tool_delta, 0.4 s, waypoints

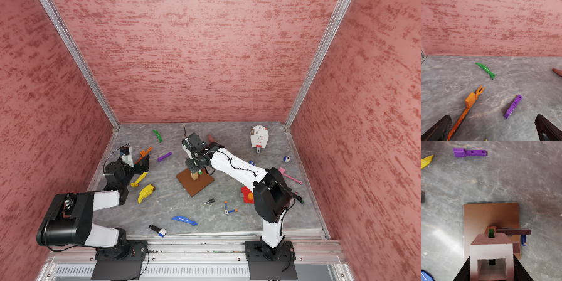R -75 727 454, -30 88 37, 77 0 63, 32. L -356 747 510, 14 24 96, 99 -9 -12, 90. Camera 889, 0 77 64, 100 0 0

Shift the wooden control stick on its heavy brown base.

R523498474501509500468 L500500500
